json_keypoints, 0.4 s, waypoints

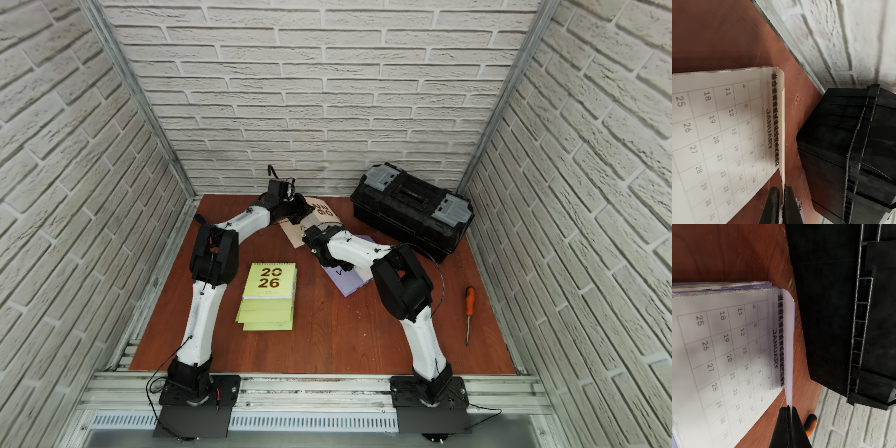R 391 -141 102, 52 -61 -60, 34 -49 80, 2. L 591 40 85, 52 -65 -56, 29 -48 82, 2. Camera -130 -50 876, 63 0 -77, 0 -100 1
{"right": {"points": [328.7, -68.3, 174.2, 387.6, -135.9, 93.7, 395.1, -146.6, 111.1]}, "left": {"points": [529.1, 117.3, 152.9, 594.2, 34.5, 94.4, 587.8, 45.1, 76.3]}}

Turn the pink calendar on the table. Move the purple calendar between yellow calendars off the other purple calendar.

{"right": {"points": [302.5, -68.6, 207.2, 366.2, -131.9, 127.0, 373.8, -141.3, 142.9]}, "left": {"points": [521.2, 119.8, 167.7, 589.5, 44.5, 103.1, 582.1, 54.1, 87.2]}}
